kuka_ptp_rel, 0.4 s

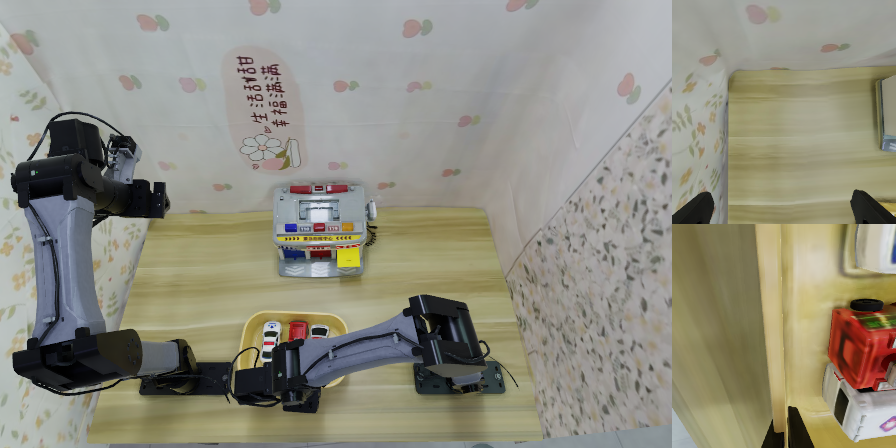R joints 97 109 82 -65 7 11, -22 32 57, 12 -4 -99, 99 -7 12, 3. L joints 13 76 99 -84 6 11, 273 358 303, 48 2 -88, 1 -100 -1, 92. Camera -163 -25 898, 55 -1 -84, -1 -100 0

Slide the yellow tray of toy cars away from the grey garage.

R: PTP_REL {A1 12.52, A2 0.69, A3 0.94, A4 -1.09, A5 -0.22, A6 9.37}
R: GRIP(0.0)
